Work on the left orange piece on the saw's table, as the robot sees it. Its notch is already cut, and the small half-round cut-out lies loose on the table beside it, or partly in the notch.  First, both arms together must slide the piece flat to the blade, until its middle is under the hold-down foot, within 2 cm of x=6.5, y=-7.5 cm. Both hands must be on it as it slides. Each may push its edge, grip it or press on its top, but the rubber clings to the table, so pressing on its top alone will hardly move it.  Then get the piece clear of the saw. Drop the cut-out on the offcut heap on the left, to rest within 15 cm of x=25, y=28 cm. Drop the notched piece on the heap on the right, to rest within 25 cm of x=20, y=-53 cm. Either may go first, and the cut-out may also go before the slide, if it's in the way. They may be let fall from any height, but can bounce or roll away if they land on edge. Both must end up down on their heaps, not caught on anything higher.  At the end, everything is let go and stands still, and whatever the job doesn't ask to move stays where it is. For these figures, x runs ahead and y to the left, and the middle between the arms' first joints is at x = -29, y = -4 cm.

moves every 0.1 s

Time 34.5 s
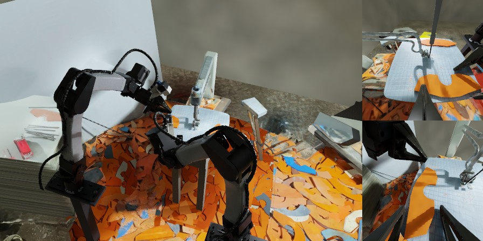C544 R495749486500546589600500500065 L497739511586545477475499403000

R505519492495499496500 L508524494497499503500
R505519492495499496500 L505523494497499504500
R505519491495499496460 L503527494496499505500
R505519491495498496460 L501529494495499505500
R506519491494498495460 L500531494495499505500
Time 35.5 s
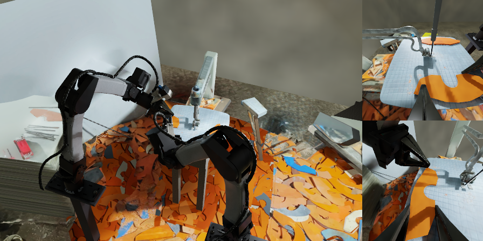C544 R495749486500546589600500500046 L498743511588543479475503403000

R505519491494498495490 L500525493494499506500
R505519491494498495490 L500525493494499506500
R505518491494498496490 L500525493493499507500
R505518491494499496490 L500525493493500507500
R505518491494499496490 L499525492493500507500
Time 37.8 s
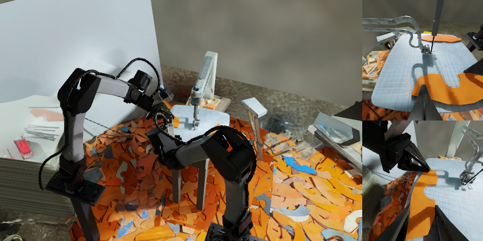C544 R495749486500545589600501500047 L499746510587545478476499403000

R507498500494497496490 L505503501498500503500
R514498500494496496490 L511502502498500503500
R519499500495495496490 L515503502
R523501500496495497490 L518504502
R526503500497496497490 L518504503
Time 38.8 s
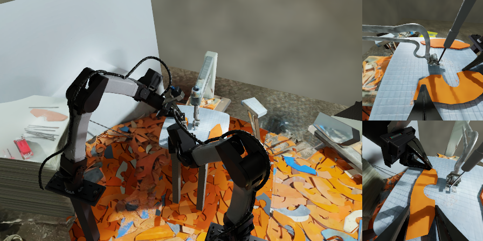C544 R507749486491550586599500510046 L509746511585546477475497403000

R528500502500495496490 L517504503
R520500502500497496490 L512504502
R519500502500497496490 L511504502
R518500502500497497490 L510505502
R520500501500497497490 L512504502
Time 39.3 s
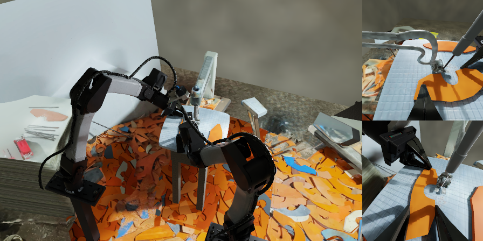C544 R513749487487550585599500515046 L514746512586547478476497403000

R516500500500498497490 L509504501
R514500500501499497490 L508505500
R514500500501499497490 L508505500
R516500501501499497490 L510505500
R517500501500498497490 L510504500
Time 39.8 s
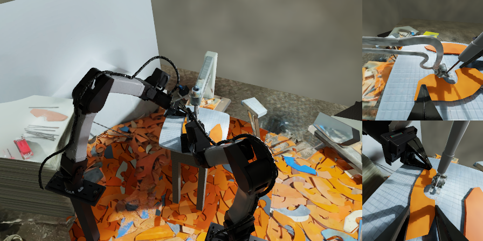C544 R516749488484550585598500518046 L516746513586547478476497403000

R516500500500499497490 L509505500
R513500500500500497490 L506505500
R511500499500501497490 L505505499
R510500499500502497490 L504505499
R510500499500502497490 L504504499
R509500499500502497490 L504505499
R509500499500502497490 L504504499
R509500499500502497490 L504504499
R509500499500502497490 L504504499
R509500499500502497490 L504504499
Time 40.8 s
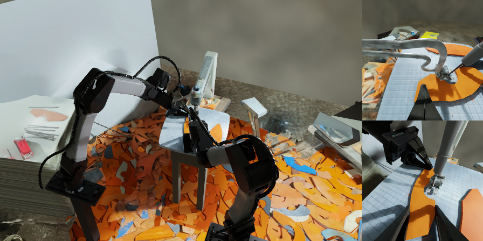C544 R517749488483550585598500520046 L517746513586547478476497403000

R509500499500502497490 L503505499
R508500499 L503505499
R506500500 L501505500
R505500500 L500505500
R505500500 L500505500
R505500500 L500505500
R505500500 L500505500
R505500500 L500504500
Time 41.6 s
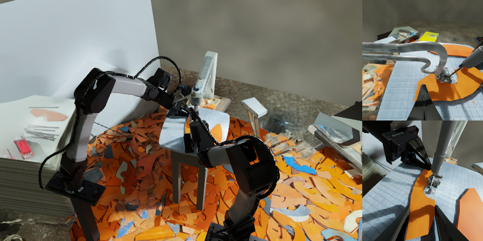C544 R518749487483551585598498520046 L518746513586546478476498403000

R505500500 L500505500
R504500501 L499505500
R503501501 L499505500
R503501501 L499505500
R503501501 L499505500
R503501501 L499505501
R503501501 L499505501
R503500501 L499504501
R499499501501497504490 L492500501
R495497501502492509490 L485496502
R490495500502492508490 L473487504499500501514
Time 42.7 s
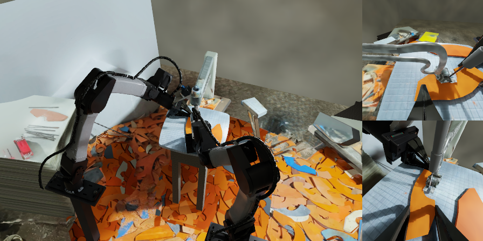C544 R519749487481550585598500521046 L519746513586546477476498403000

R483493500502493506490 L462480504499500501506
R480492500502495505490 L457475505
R476492500502496505490 L452468509501498499512
R474492501502496505490 L455459506503500496518
R470493501501495506490 L457449504505502494509
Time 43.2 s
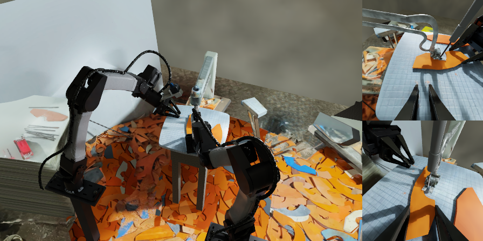C544 R519749487483549585598499520046 L503746514582553477479489403020

R471493502501493506490 L470452502506503492500
R468493501501492506490 L470452502506501493520
R466493501501492506490 L469450503507498493520
R465493501501492506490 L468447505508496493510
R463493500500492507490 L462447507509490496521
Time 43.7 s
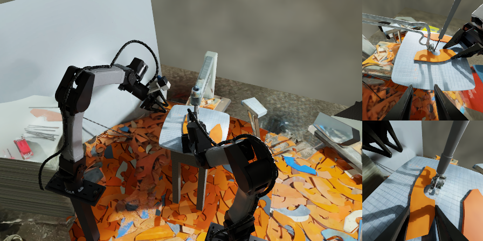C544 R516749488484549586598499519046 L491737516582555481484489402045

R463493500500492507490 L460454505509487500521
R465493500500492507490 L467465504508488501511
R465493500501492507490 L470468506507487502521
R467493500501493507490 L473472508506487502521
R466493500501492506490 L473473508506487502510
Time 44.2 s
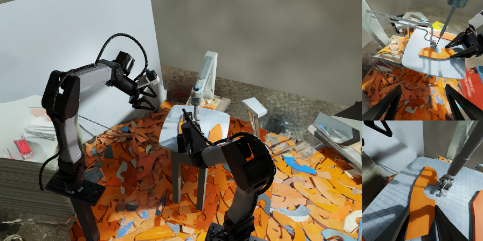C544 R512749488484549586598499519046 L480731516579561494499492400081

R467493500500492506490 L475472507507488501500
R469493500500492507490 L481473506507491499500
R472493499500492507490 L484474505507493499513
R474493499500492507490 L485475506506494498513
R474493499500492507490 L485475506507494498507
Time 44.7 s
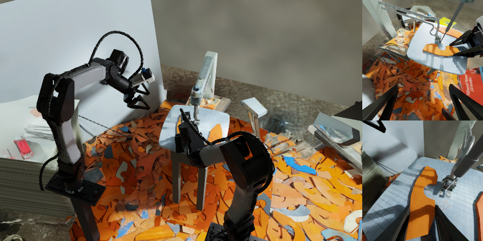C544 R510749488484549586598499519046 L474730517575566502509493401093

R474493499500492507490 L486473506508494497500
R474493499500492506490 L487471505508494497500
R474493499501492506490 L487472505508494497500
R474493499501492506490 L489474505507495496500
R474493499500491507490 L491475505507496496500
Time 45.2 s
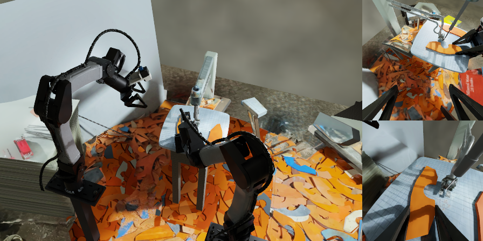C544 R510749488484549586598499519046 L471728518573568506514494401093

R474493500500491507490 L494476504507498495500
R474493499500491507490 L495476504507498495500
R474493500501491507490 L496476504508499494500
R474493500501491507490 L496475504508499494500
R474493500501491507490 L496475504508499494500
R474493499500491507490 L496475504508499494500
R474493500500492507490 L496475504508499494500
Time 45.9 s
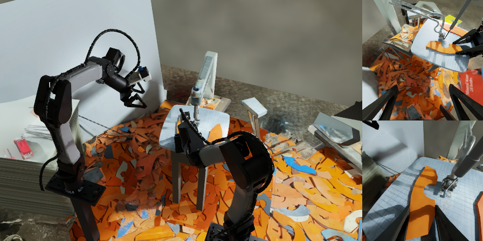C544 R510749488484549586598499519046 L470728518572569507515494401093

R476493499501492506490 L496475504508499494500
R477493499501492506490 L498478503507499495500
R479493499501493506490 L501484502505501496500
R479493499501493506490 L503492502503501497500
R479493499501493506490 L503496502502501497500
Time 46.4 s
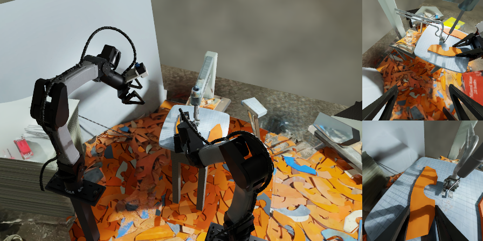C544 R509749488483549586598499519046 L469723518574567512517499401093

R479493500501493506490 L503496502501501497500
R479493499501493506490 L503496502501501497500
R482493500501494505490 L503496501
R485493500501494505490 L503496501
R486493501501495505490 L503496501
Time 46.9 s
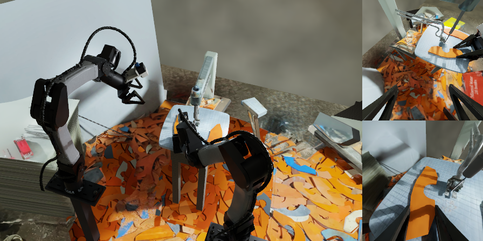C544 R507749488481549585598500521046 L469723518574566512517499401093

R486493501501495504490 L503496501
R486493501501495504490 L503496501
R486493501501495504490 L502497501
R486493501501495504490 L501498501
R486493501501495504490
